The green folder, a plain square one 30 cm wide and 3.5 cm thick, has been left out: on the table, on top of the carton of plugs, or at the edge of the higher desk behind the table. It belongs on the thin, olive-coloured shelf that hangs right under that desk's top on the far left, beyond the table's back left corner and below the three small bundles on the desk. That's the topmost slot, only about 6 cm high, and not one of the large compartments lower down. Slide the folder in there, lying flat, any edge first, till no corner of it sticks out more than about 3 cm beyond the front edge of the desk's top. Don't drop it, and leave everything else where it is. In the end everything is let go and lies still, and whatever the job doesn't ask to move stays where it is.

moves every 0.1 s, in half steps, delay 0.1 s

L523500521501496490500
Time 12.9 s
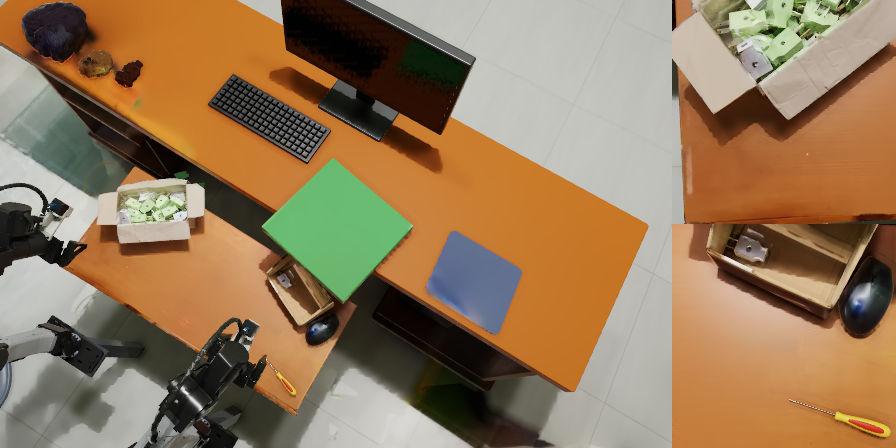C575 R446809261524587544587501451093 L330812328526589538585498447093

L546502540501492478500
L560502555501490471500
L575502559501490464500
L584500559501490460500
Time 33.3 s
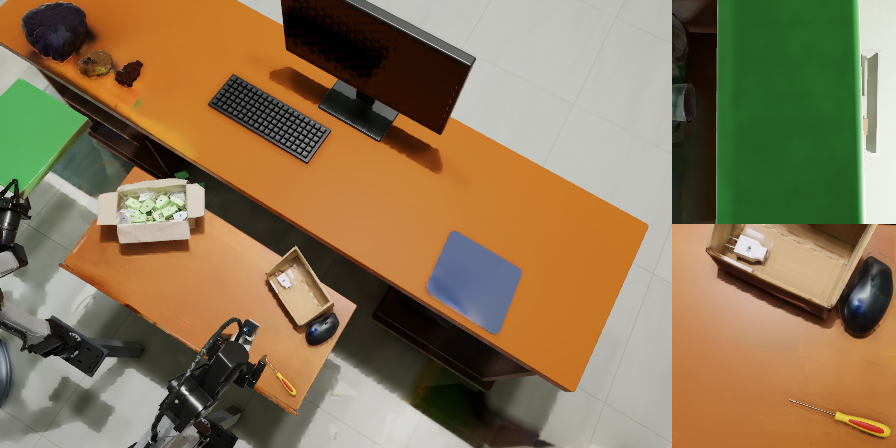C575 R446809261524587544587501451093 L264850378503507600499400507035

L499536517506502506490
L501536513
L499536510
L502534511
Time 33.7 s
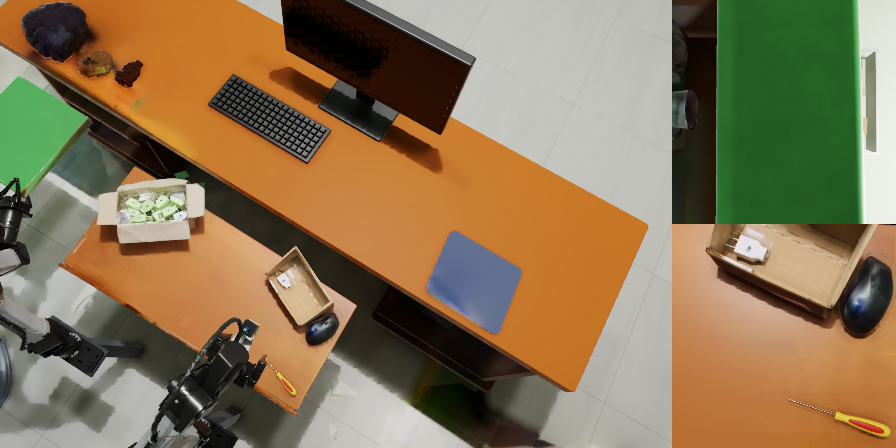C575 R446809261524587544587501451093 L263854380503506600500400506035

L503532512
L503532512
L504530510
L506526506
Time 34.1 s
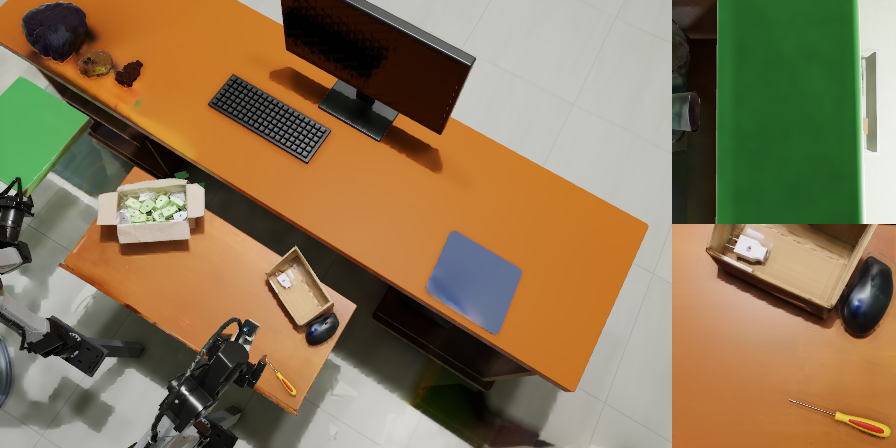C575 R446809261524587544587501451093 L263856382503506600501400506035

L507524503
L507522503
L506522501
L506524501
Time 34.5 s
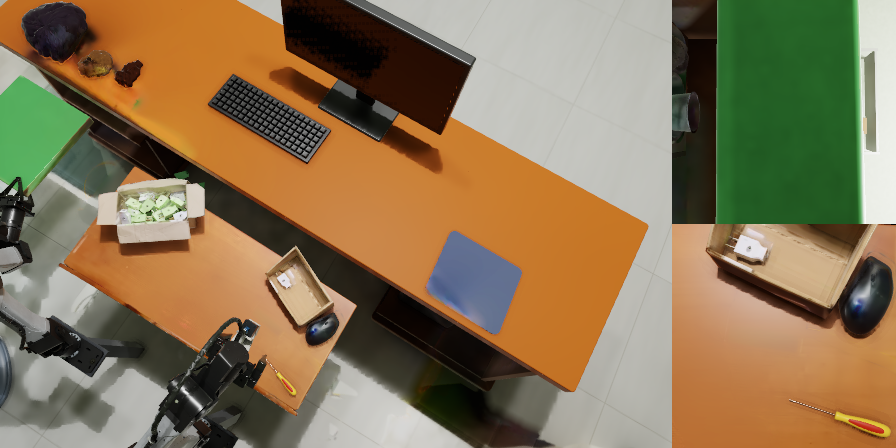C575 R446809261524587544587501451093 L263855382503505600501400505035

L506524501
L506522501
L503514501
hold
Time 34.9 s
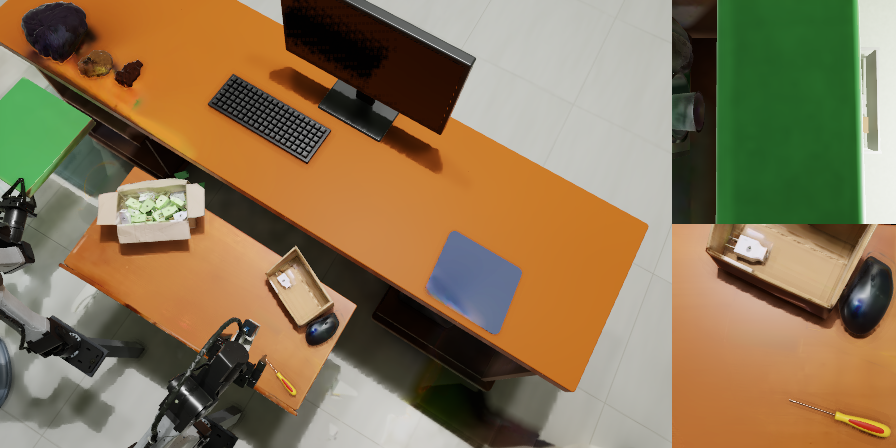C575 R446809261524587544587501451093 L263859382503506600501400506035

L500492500
L500488500
L500488500
L500490500
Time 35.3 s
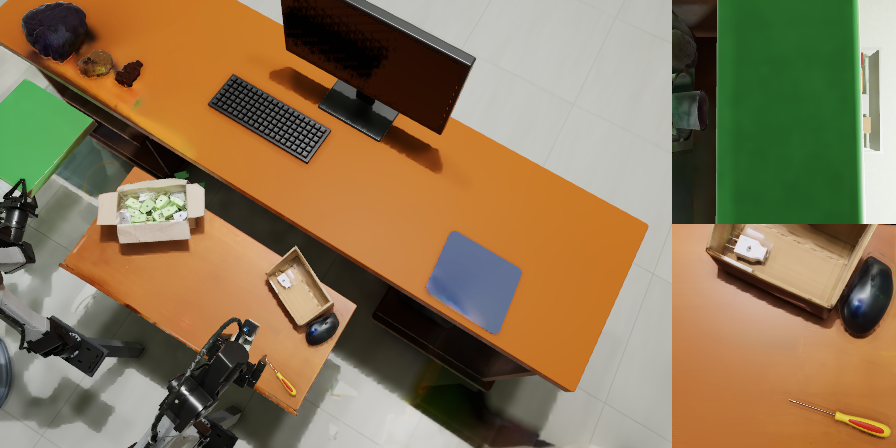C575 R446809261524587544587501451093 L263860382504506600501400506035

L500490500
L500490500
L505490508501500502490
L512488519
L517488527
L519492531
L516500530496500500490
L514510529492498498490
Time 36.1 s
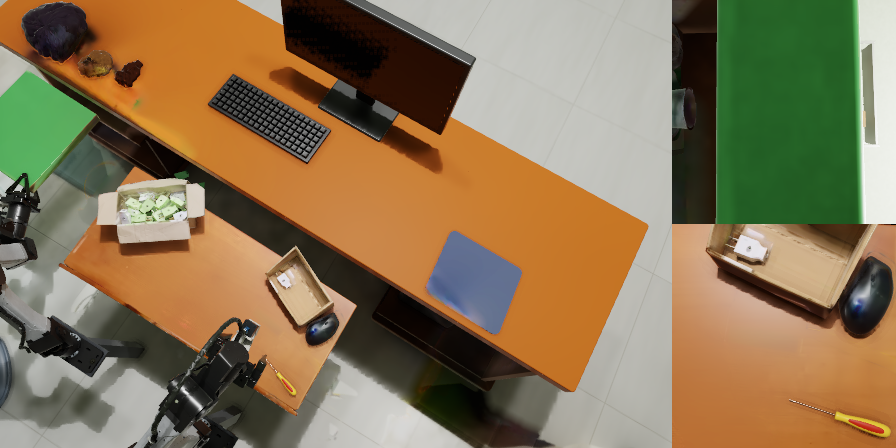C575 R446809261524587544587501451093 L267856386505503600503400503035

L511516529491496496490
L509520530491496496490
L509518530491496496490
L512516530491498496490
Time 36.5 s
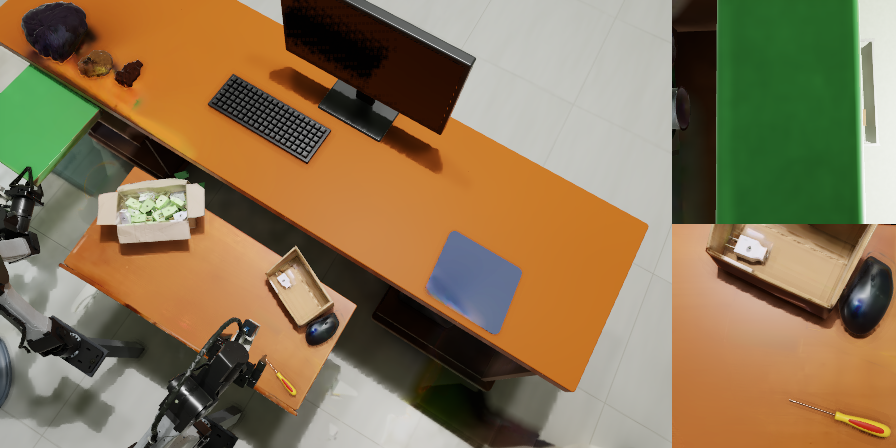C575 R446809261524587544587501451093 L269855391504504600503400503035

L520510532492500495490
L526506534493502497490
L523506537
L520508539
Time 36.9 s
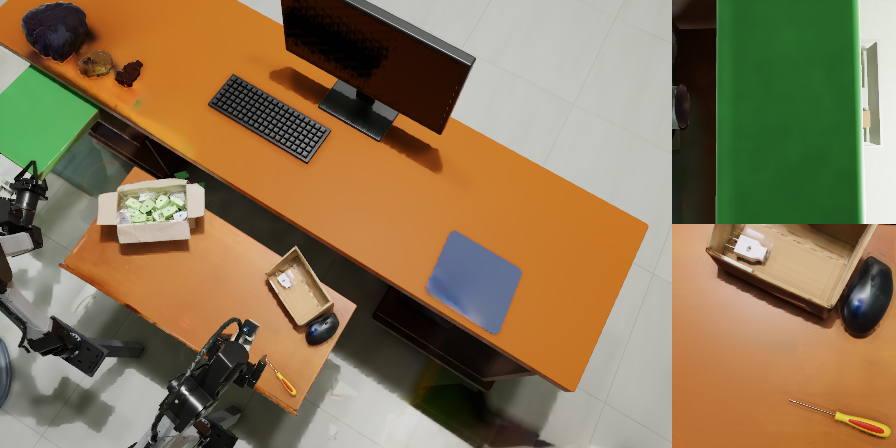C575 R446809261524587544587501451093 L273855396506505600503400505035

L523512552
L527514563
L534514573496498498490
L537514578
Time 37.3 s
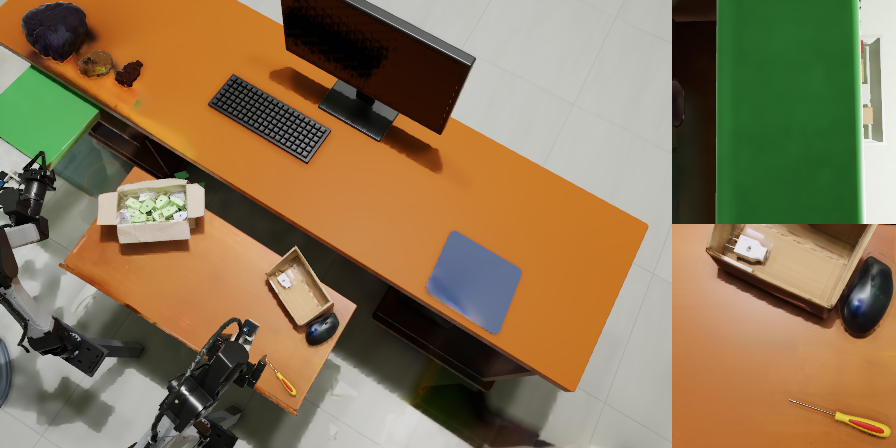C575 R446809261524587544587501451093 L278856406506505600503400505035

L527514559495498496490
L526514557495496496490
L526512561495496496490
L518510555495494496490
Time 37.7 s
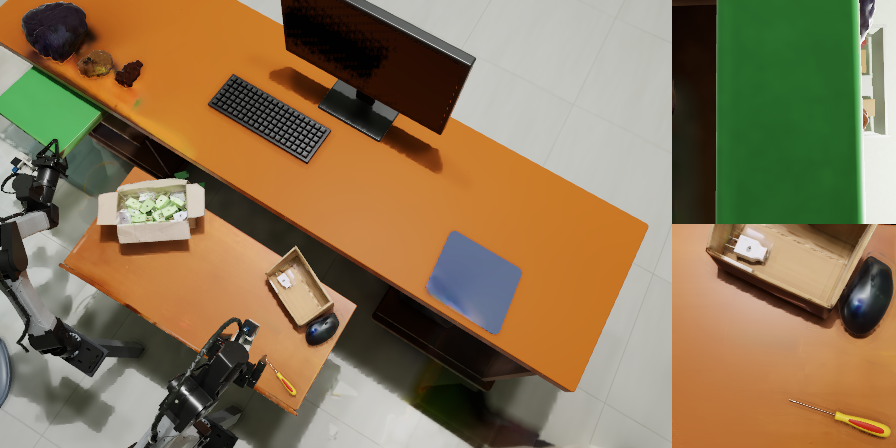C575 R446809261524587544587501451093 L285857416509505599504400505035

L521512560495494496490
L527516563495496496490
L522514555495496496490
L527516559494496494490
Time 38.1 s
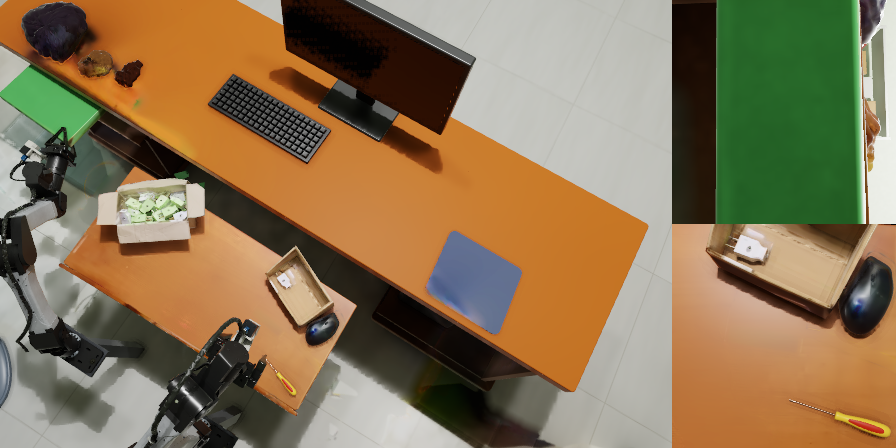C575 R446809261524587544587501451093 L290859426508505600504400505035

L532514563494498494490
L520508551497496495490
L522510550497496495490
L526514552494496494490
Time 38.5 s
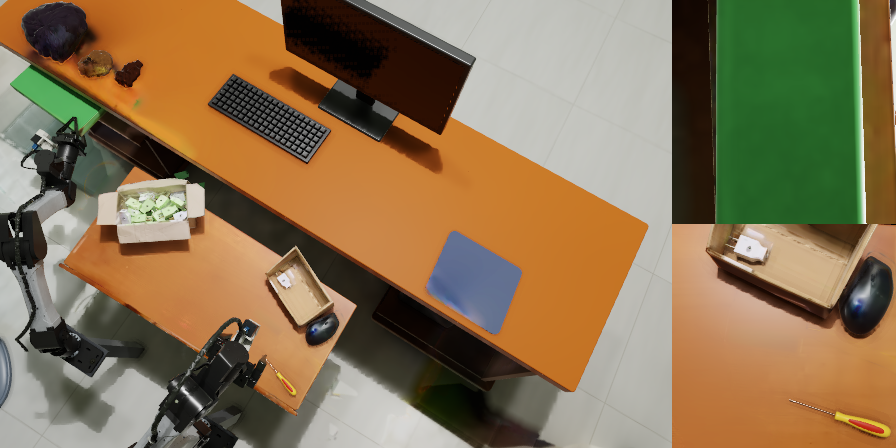C575 R446809261524587544587501451093 L295860434509505599504400505035

L528516567495494496490
L531516565494494494490
L524514546494496494490
L518514536492496495490
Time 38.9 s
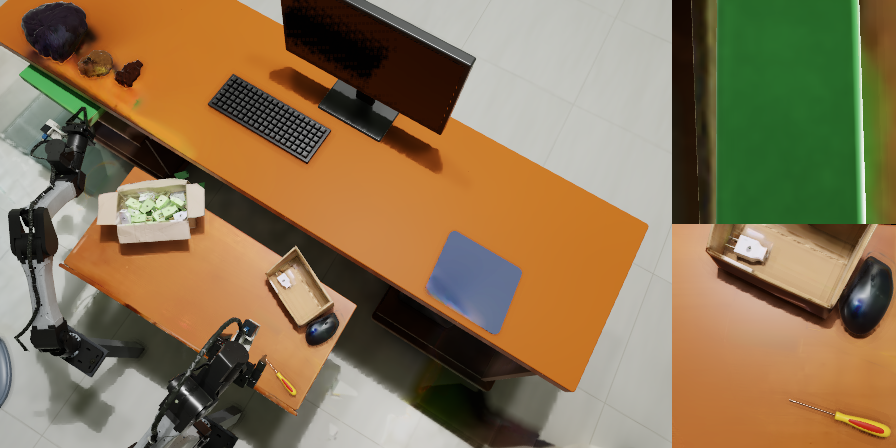C575 R446809261524587544587501451093 L301861444509505599504400504035

L511514533492496495490
L507510534495494496490
L504506528497494495490
L500502519497494495490
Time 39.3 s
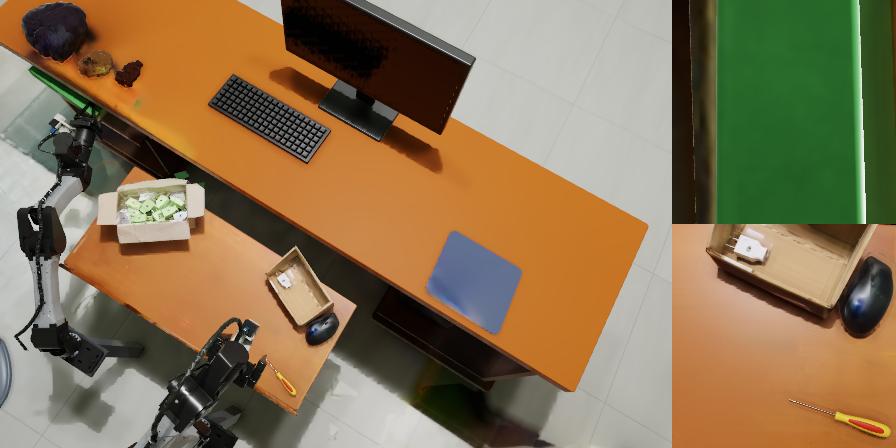C575 R446809261524587544587501451093 L304863448509506599504400506035

L501502516495496496490
L503502517495496496490
L504504518
L506506517
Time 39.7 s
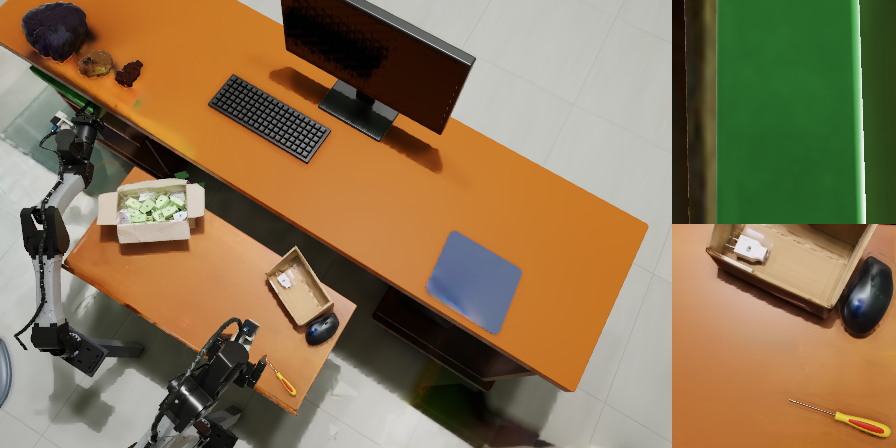C575 R446809261524587544587501451093 L305864451508506599504400506035

L508508516
L506506513
L503506508
L499504503
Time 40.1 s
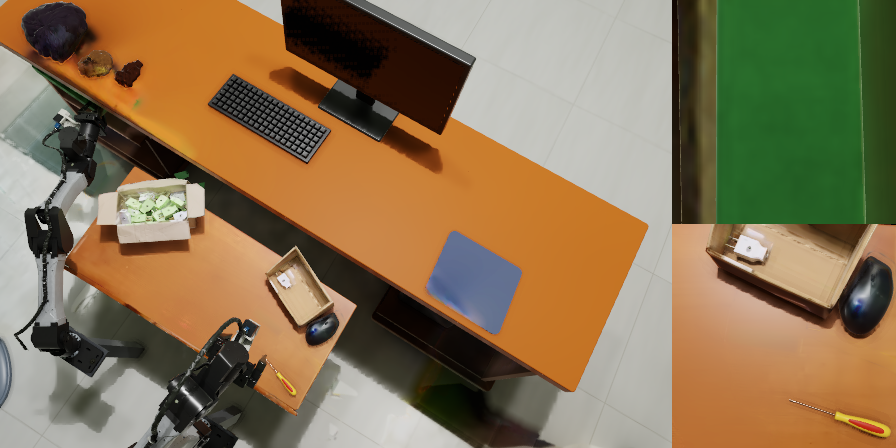C575 R446809261524587544587501451093 L306864453508506599503400506035

L497504502
L497504502
L497504502
L497504502
L497504502
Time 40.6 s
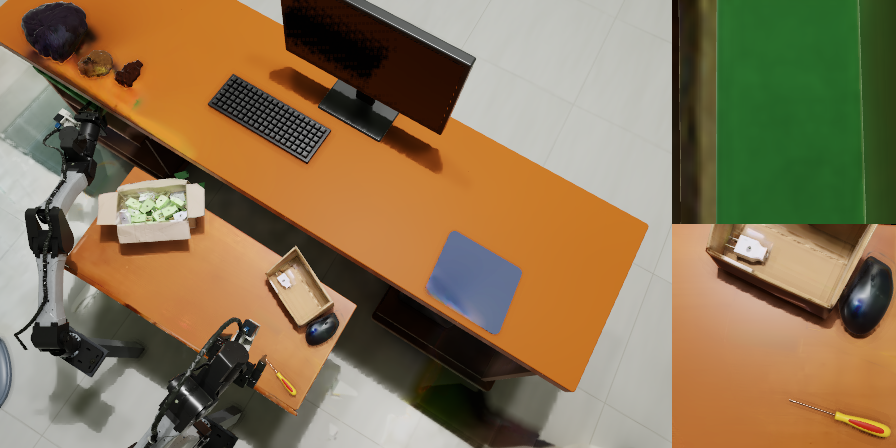C575 R446809261524587544587501451093 L306864453508507599503400506035

L497504502
L498504501
L497506499
L497506499
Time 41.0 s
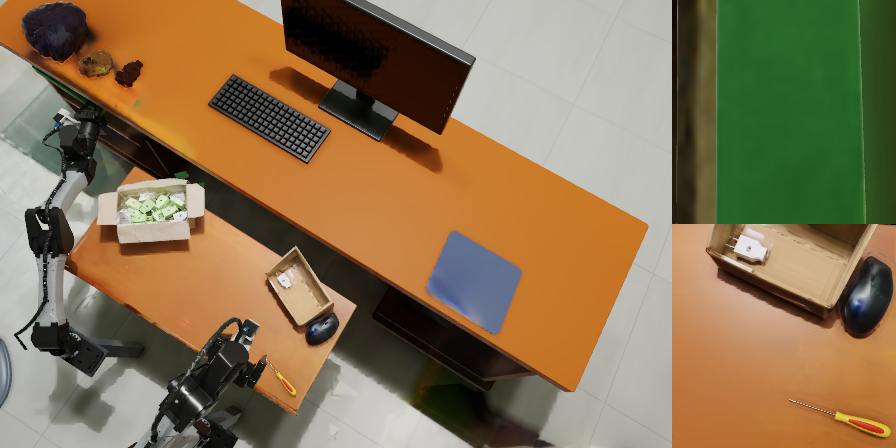C575 R446809261524587544587501451093 L306864454507507599502400507035

L499506498
L499510498500500500518
L500514500500500500518
L500516500500500500516
L502512499
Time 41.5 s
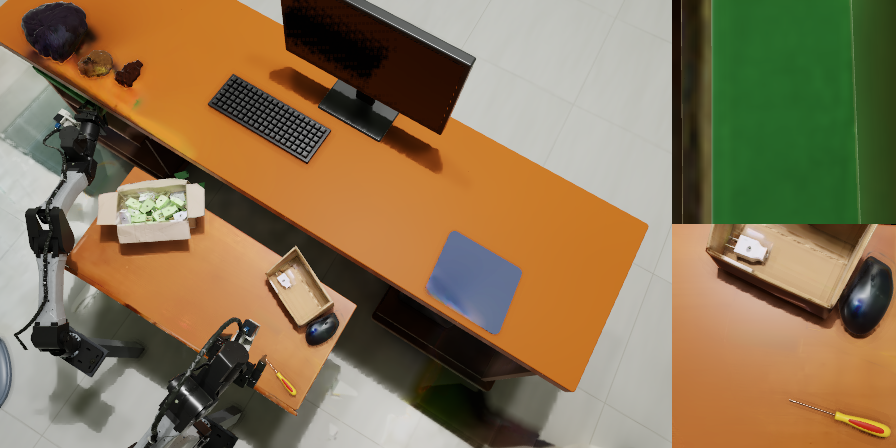C575 R446809261524587544587501451093 L306864454506506600503400506050

L502512499
L502512499
L492512484495502496500
L483512466495502496500
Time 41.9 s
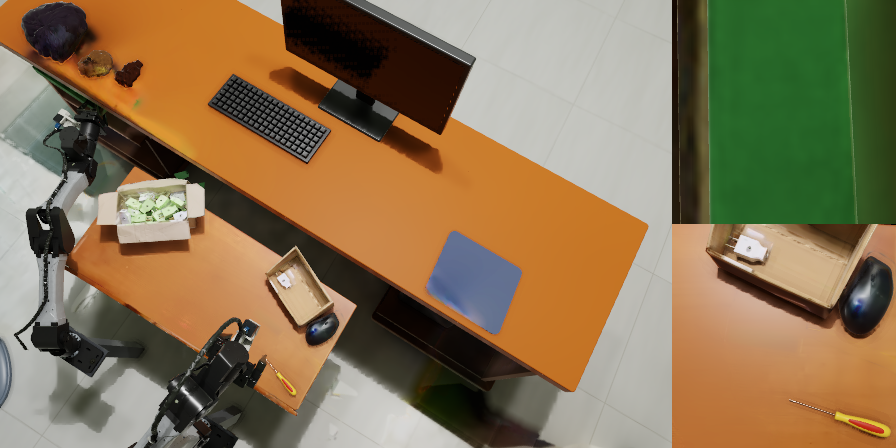C575 R446809261524587544587501451093 L305864454506505600503400505050

L476512449493502497500
L469518442487502498500
L459524434485504498500
L456524433485504498500
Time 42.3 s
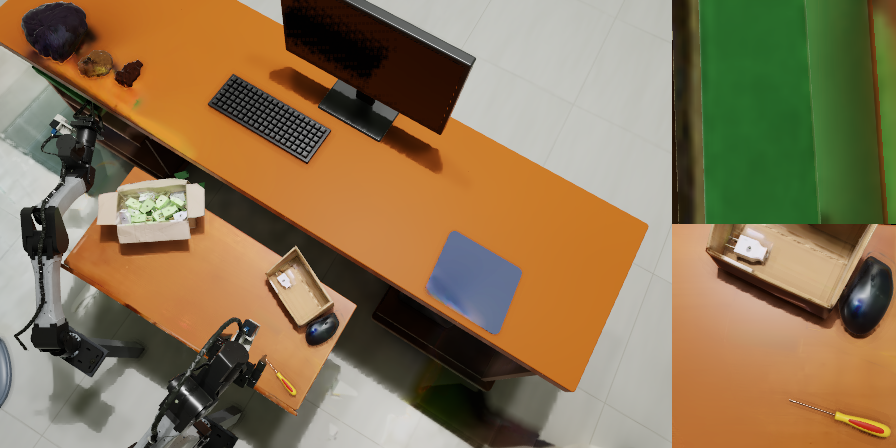C575 R446809261524587544587501451093 L303862447505500600503400500051

L462524439485504498500
L469524446485504498500
L482544452477506498500
L490578457467508497500
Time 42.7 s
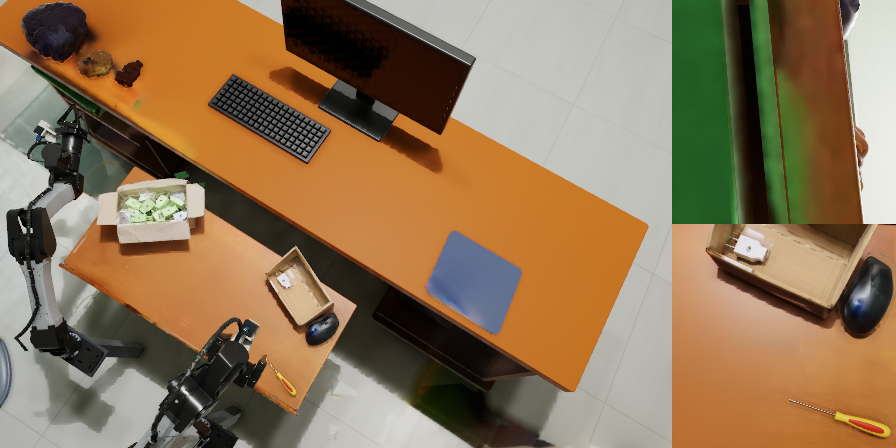C575 R446809261524587544587501451093 L296853440504492600504400491051

L493600462463508497500
L492610465460506497500
L493606466460506497500
L494600468460506497500
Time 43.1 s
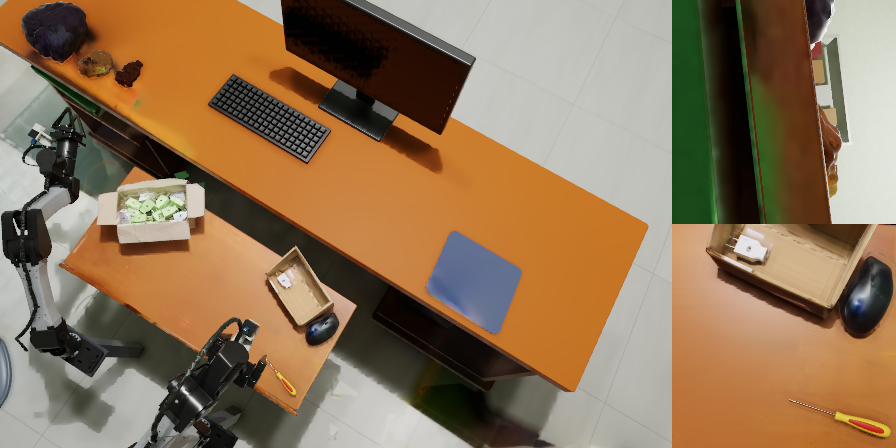C575 R446809261524587544587501451093 L294852436505490599504401490051

L493594469462506495500
L493594469462506495500
L496598474462506495500
L499602479460506497500
